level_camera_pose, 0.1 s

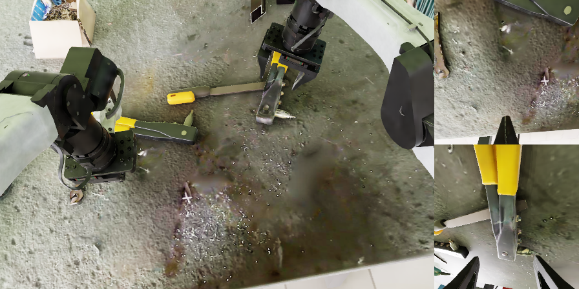R 29 650 476, -33 94 -12, 90 28 -34, 62. L -243 604 274, 1 100 4, 100 -1 6, 0. Camera 718, -12 88 46, 99 14 0
R507662369467594488590528466062 L439651318501600504600499506000

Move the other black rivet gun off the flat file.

L440650320500600499598500481014
